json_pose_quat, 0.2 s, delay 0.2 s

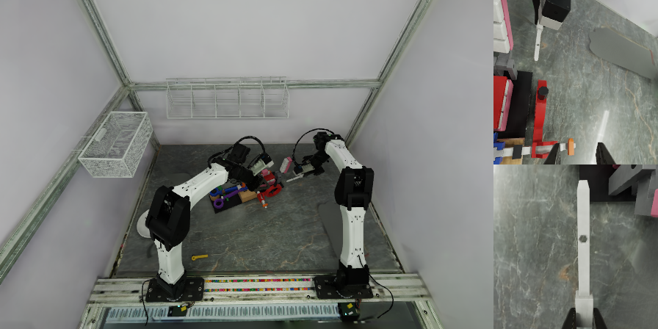R 481 -248 69, 2 30 -95, 91 38 14, 12. L 348 -33 180, 7 -76 -65, -88 -35 31, 29. Camera -114 58 871, 64 -2 -77, -2 -100 1
{"right": {"position": [0.481, -0.248, 0.069], "rotation": [0.075, -0.539, -0.829, -0.134], "gripper": 0.012}, "left": {"position": [0.348, -0.033, 0.180], "rotation": [0.341, 0.784, -0.457, 0.245], "gripper": 0.029}}

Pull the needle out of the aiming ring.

{"right": {"position": [0.464, -0.237, 0.054], "rotation": [0.125, -0.542, -0.826, -0.095], "gripper": 0.000}, "left": {"position": [0.377, -0.051, 0.153], "rotation": [0.248, 0.772, -0.516, 0.278], "gripper": 0.030}}
